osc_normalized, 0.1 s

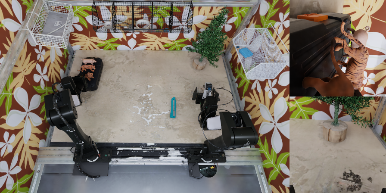R 355 -325 112, 96 -18 -22, -16 -98 10, 91. L 455 404 101, 93 -7 -35, 35 3 93, 29. Camera -170 25 980, 48 0 -88, 0 -100 0

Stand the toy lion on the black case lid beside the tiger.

[0.000, 0.000, 0.000, 0.000, 0.000, 0.000, -1.00, 0.000, 0.000, 0.000, 0.000, 0.000, 0.000, 0.76]
